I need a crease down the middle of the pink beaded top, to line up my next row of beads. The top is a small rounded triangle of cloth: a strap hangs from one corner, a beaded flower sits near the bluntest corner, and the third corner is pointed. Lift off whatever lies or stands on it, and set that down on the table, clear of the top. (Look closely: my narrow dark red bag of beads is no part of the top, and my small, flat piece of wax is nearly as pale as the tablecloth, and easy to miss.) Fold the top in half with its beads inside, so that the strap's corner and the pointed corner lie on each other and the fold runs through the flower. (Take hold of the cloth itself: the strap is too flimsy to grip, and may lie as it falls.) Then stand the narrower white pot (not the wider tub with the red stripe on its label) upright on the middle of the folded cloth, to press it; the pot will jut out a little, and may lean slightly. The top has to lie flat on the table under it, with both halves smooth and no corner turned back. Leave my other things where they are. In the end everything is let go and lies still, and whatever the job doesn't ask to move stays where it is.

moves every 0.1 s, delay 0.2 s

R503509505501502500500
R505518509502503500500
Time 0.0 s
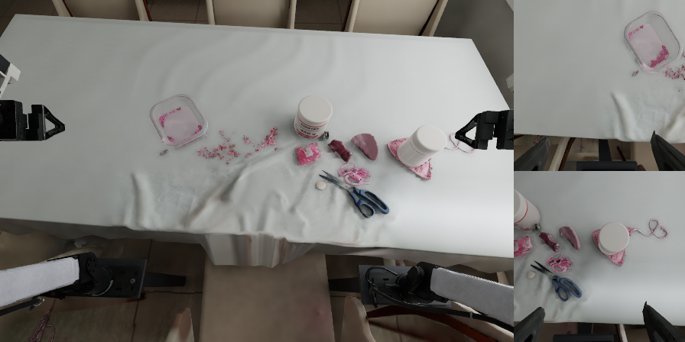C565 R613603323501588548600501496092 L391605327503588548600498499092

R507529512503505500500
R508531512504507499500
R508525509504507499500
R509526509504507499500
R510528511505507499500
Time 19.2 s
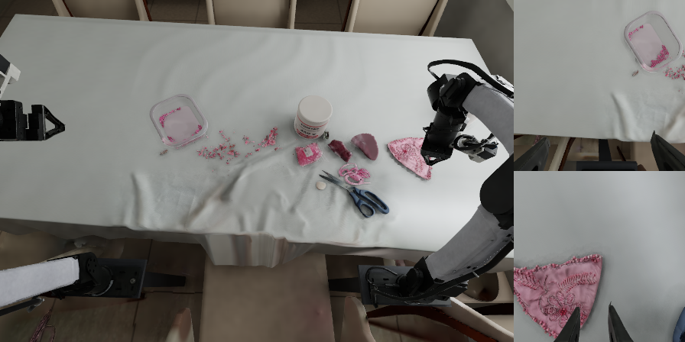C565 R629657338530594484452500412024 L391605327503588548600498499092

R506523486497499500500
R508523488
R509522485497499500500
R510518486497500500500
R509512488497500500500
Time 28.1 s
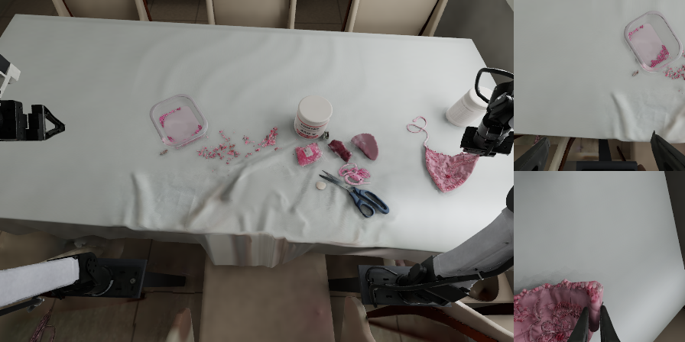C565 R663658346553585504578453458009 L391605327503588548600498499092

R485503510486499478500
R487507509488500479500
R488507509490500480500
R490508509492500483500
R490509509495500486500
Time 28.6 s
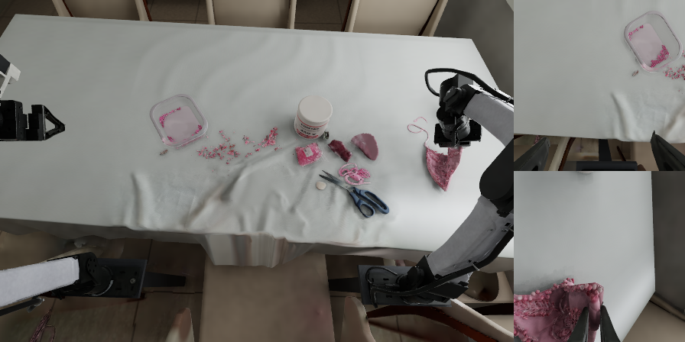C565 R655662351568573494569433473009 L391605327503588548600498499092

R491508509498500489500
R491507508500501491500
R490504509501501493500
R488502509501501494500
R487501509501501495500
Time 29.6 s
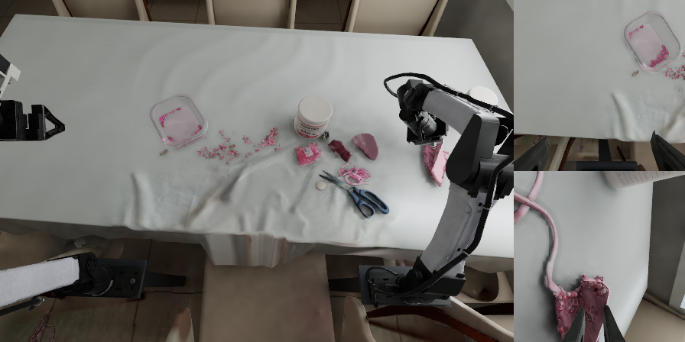C565 R644668358576564489561423480025 L391605327503588548600498499092

R481470504511501506540
R479464495516500508540
R484453490519499511540
R491442493523499513527
R509447503523499514515
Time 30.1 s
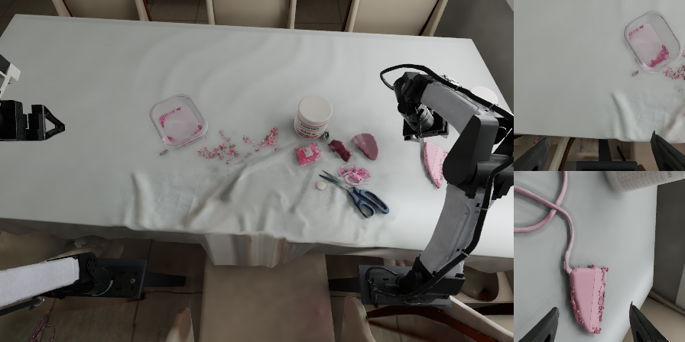C565 R638662359571570494567430474071 L391605327503588548600498499092

R523460508519498514500
R535476510514498513500
R535481515513497513500
R528478518514495511500
R528481520515495510500
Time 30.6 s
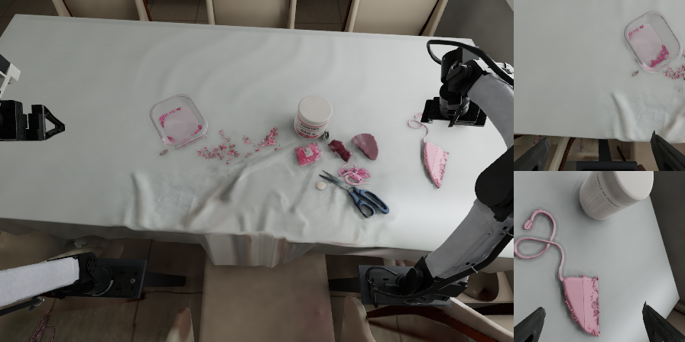C565 R646646364556581516577456455091 L391605327503588548600498499092

R529488520514495510500
R527491519513496510500
R529498521512496510500
R528504521511496510500
R526506520511496510500
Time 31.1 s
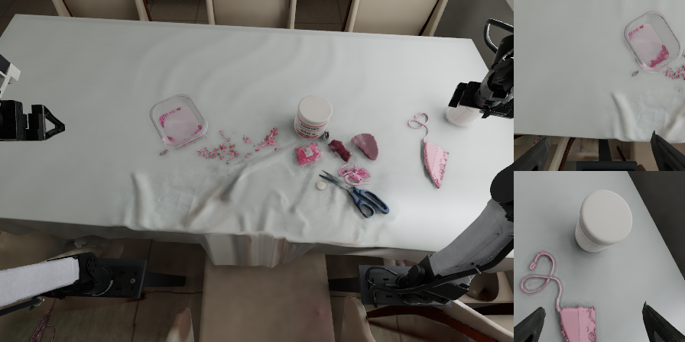C565 R659640372545582534583476449091 L391605327503588548600498499092

R518503514508496508500
R514500513507497506500
R512498513507497505500
R512499511507498504500
R513501508506498503500
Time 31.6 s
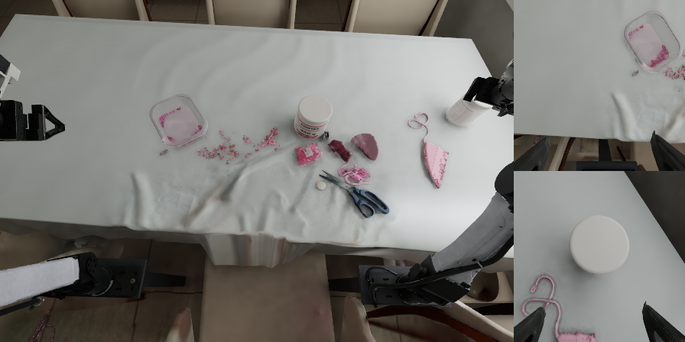C565 R668641377536582543585489449091 L391605327503588548600498499092

R511500507504498503500
R509500507504498502500
R509500506503499502500
R509500505503499502500
R510500504503499502500
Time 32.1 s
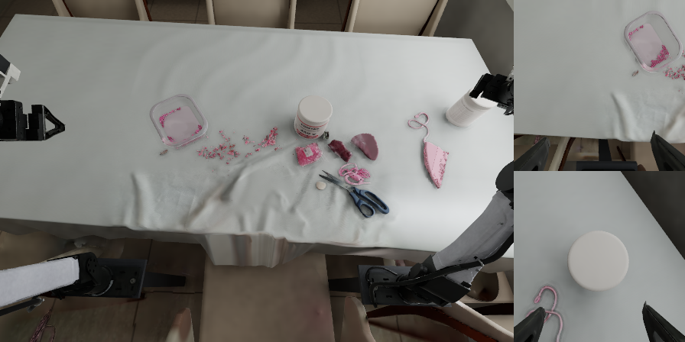C565 R672641381531581550586497450091 L391605327503588548600498499092

R507501501
R505501500
R503501500
R503500500
R503500500
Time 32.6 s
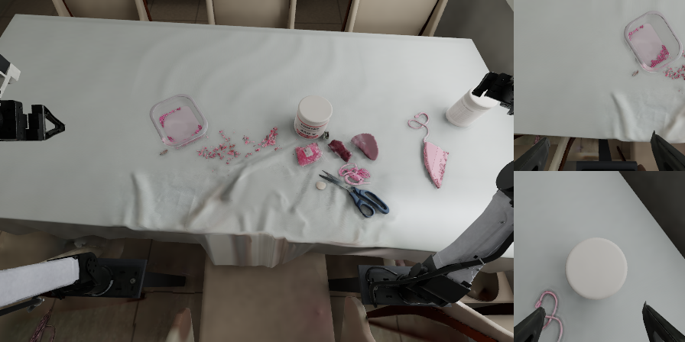C565 R674641382529580552587501450091 L391605327503588548600498499092

R503501500
R503501499
R502501499
hold
hold
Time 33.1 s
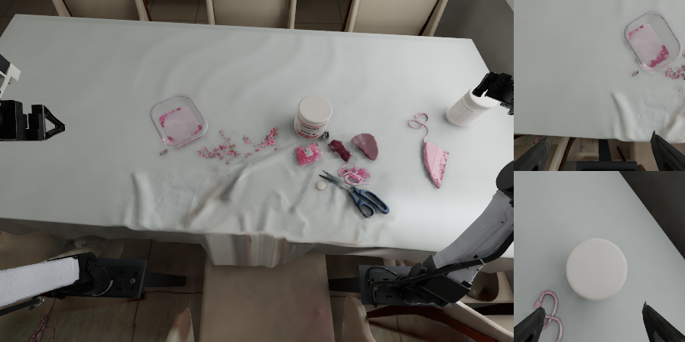C565 R674641382529580552587500450091 L391605327503588548600498499092

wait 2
R500512500
R499523499
R500535501
R502534503497501502500
R503522505
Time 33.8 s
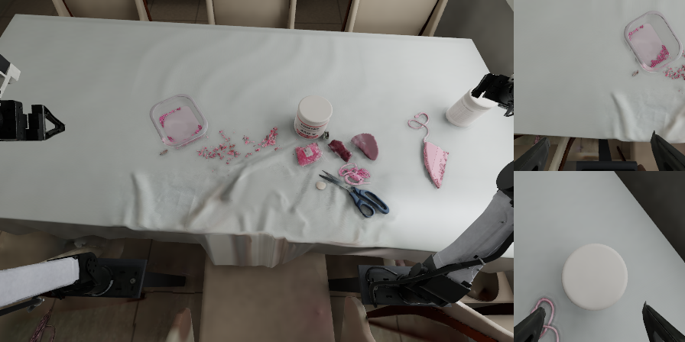C565 R675646383530579553587500450091 L391605327503588548600498499092

R504521507
R506515511
R508510514
R505506509
R504504507
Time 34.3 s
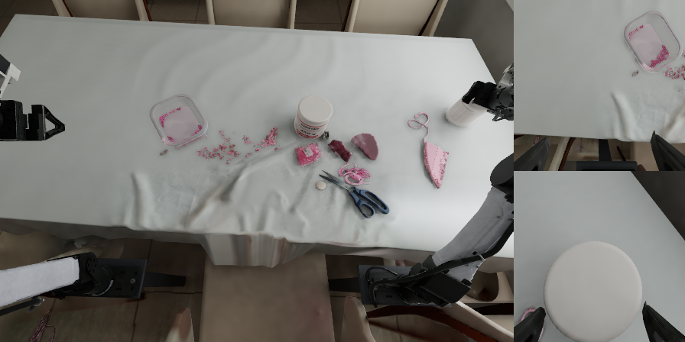C565 R678654388530580552587500450091 L391605327503588548600498499092

R503503507
R503503507
R503505506
R503506506
R503506506
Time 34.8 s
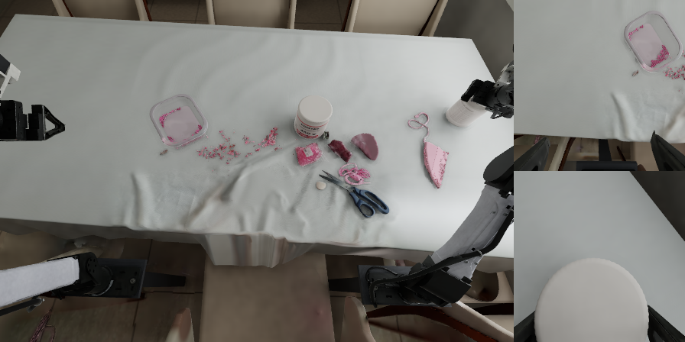C565 R680656391530580553587500450091 L391605327503588548600498499092

R502505504
R500503502
hold
R499499500500500500481
R499500500499500500481
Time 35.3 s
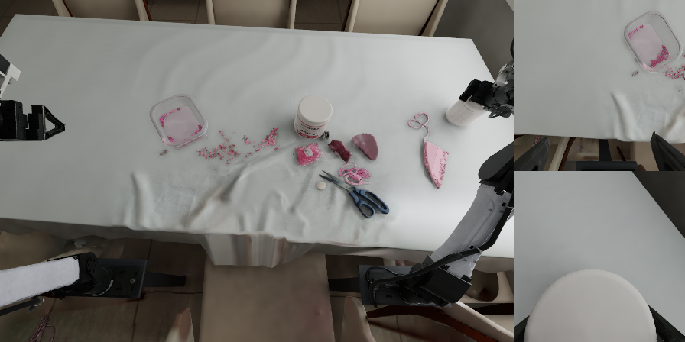C565 R681657393530580553587500450091 L391605327503588548600498499092

R499500500499501500487
R499500500499501500487
R499500500500500500487
hold
hold
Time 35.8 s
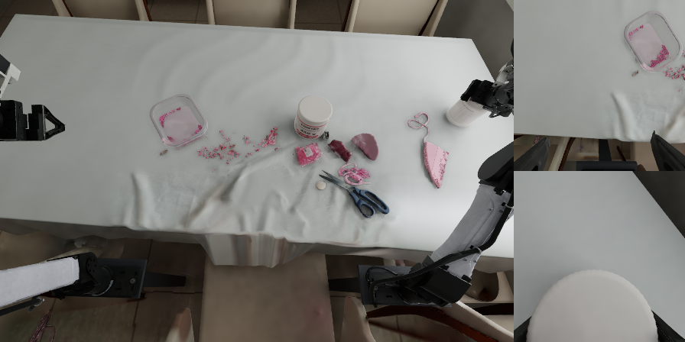C565 R680657393529580552587500450086 L391605327503588548600498499092

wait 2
R500489500
R500478500
R491469490
R482462483503498498490
R473463471503498498490
R469462468504497498490
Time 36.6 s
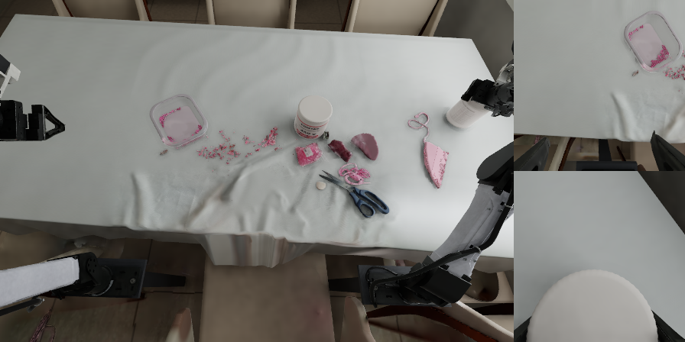C565 R678657389527583549587501451086 L391605327503588548600498499092

R469463471506497497490
R467468472505496497490
R466472472505496497490
R467474472505496497490
R467475472505496497490
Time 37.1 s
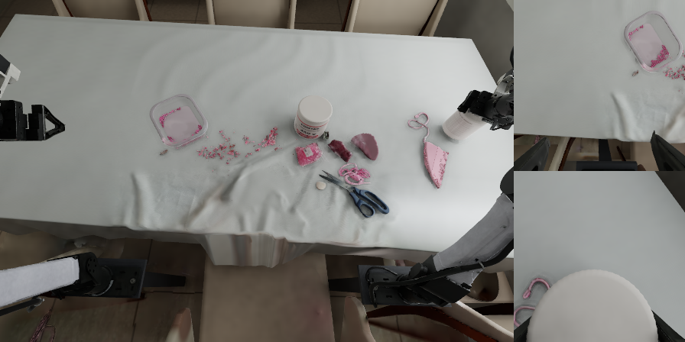C565 R667653375527583549588500452086 L391605327503588548600498499092

R467475471505496498490
R468476472504495498490
R467477472505495498490
R467478473505495497490
R466480473505495498490
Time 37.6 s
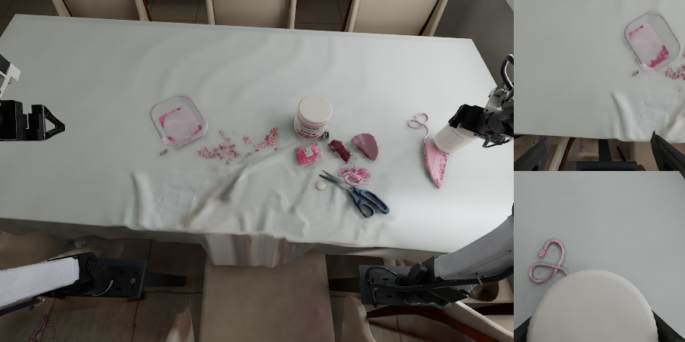C565 R655651361525583550589500455086 L391605327503588548600498499092

R470484476505496498490
R475488479505496498490
R479491483504497498490
R482491486504497498490
R488494493504498498490
